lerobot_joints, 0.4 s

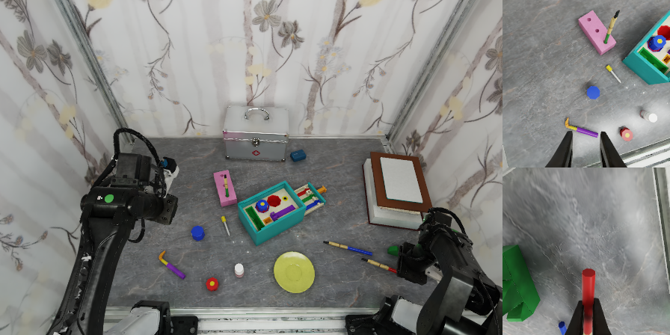R joints -32 69 35 -53 1 83, 143 -393 43, 2 -2 -100, -91 42 -2, 10. L joints -4 62 74 -71 9 12, 243 267 264, 49 -16 -86, -33 -95 -1, 27. Camera -127 59 881, 63 -1 -78, -1 -100 0
{"right_j1.pos": -31.5, "right_j2.pos": 68.7, "right_j3.pos": 35.3, "right_j4.pos": -53.2, "right_j5.pos": 0.6, "right_j6.pos": 82.8, "right_grip.pos": 10, "left_j1.pos": -4.2, "left_j2.pos": 62.4, "left_j3.pos": 74.4, "left_j4.pos": -71.0, "left_j5.pos": 9.0, "left_j6.pos": 11.7, "left_grip.pos": 28}

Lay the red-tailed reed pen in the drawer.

{"right_j1.pos": -16.2, "right_j2.pos": 71.3, "right_j3.pos": 55.4, "right_j4.pos": -57.5, "right_j5.pos": 8.7, "right_j6.pos": 72.6, "right_grip.pos": 0, "left_j1.pos": -4.2, "left_j2.pos": 62.4, "left_j3.pos": 74.4, "left_j4.pos": -71.0, "left_j5.pos": 9.0, "left_j6.pos": 11.7, "left_grip.pos": 28}
